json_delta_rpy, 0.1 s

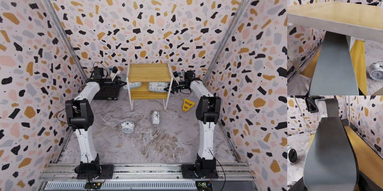R 516 -146 211, 12 97 -19, 98 -14 -13, 68. L 517 160 256, 31 -92 -23, -94 -33 8, 42. Camera -110 27 807, 67 -1 -75, -1 -100 0

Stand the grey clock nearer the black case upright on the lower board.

{"right": {"position": {"x": -4.0, "y": -8.5, "z": 1.4}, "rotation": {"roll": 0.0, "pitch": 0.1, "yaw": 0.3}}, "left": {"position": {"x": 2.3, "y": -10.0, "z": -4.4}, "rotation": {"roll": -0.2, "pitch": -0.1, "yaw": -1.7}, "grip": 0.00}}
